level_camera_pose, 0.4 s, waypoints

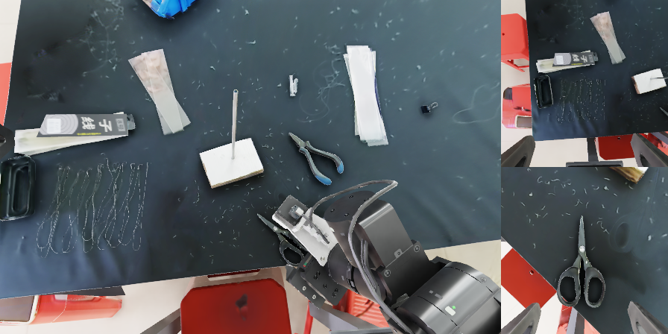R 103 504 29, -33 91 26, 64 1 77, 86. L -261 252 104, -1 89 45, 100 -2 4, 92. Camera 555, 2 95 31, 100 -2 0
R526626257467591526564501577086 L435563276499589545600498504092

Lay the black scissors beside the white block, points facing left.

R524635256466590526563502578085
